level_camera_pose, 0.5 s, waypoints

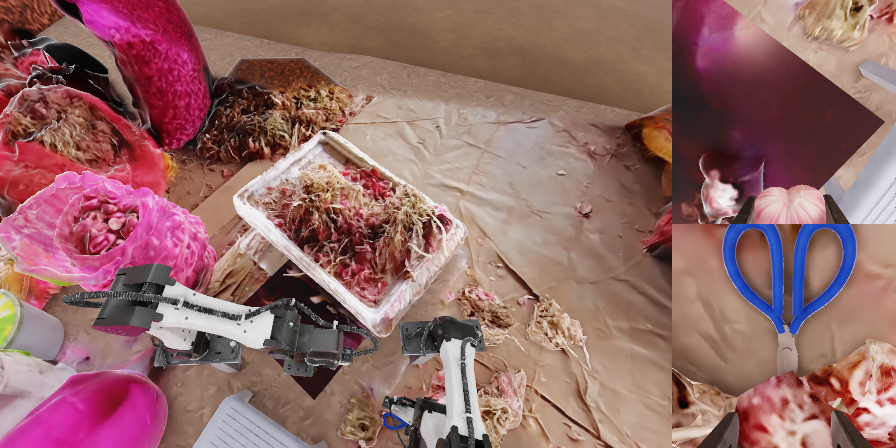R 238 1148 -11, 9 99 -9, 46 4 89, 53. L -71 858 131, 12 99 -1, -10 0 -99, 35. Camera 1244, -1 86 50, 100 1 0
R559787247509599491546504589053 L482714283512599499490500401035

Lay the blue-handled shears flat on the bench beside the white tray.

R564807245509599491546504589052 L482714283512599499490500401031
